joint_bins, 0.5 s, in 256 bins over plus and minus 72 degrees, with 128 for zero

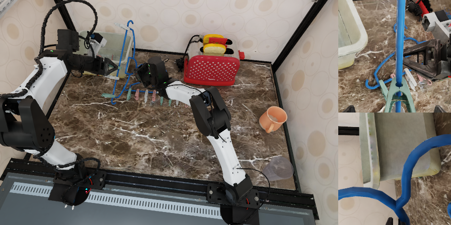R joints 42 138 103 15 -14 80, 481 169 129, 53 79 -32, -12 -31 -94, 6. L joints 6 90 76 -37 33 10, 413 247 221, 57 -51 -64, -41 -86 31, 71. Camera -148 -47 837, 51 3 -86, 11 -99 3

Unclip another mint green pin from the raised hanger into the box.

128 128 128 128 128 128 0 128 128 128 127 128 128 137
